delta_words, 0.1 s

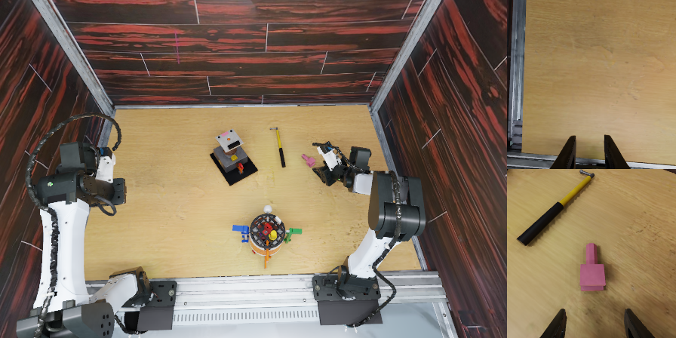R 262 897 534, -46 63 63, 80 -2 60, 49. L -362 706 327, -4 92 38, 99 0 11, 27. Camera 936, 1 86 50, 100 -1 0

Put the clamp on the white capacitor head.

R left 2 up 6 away 5 tipaway 1 tipleft 1 open 1 L right 0 tipaway 0
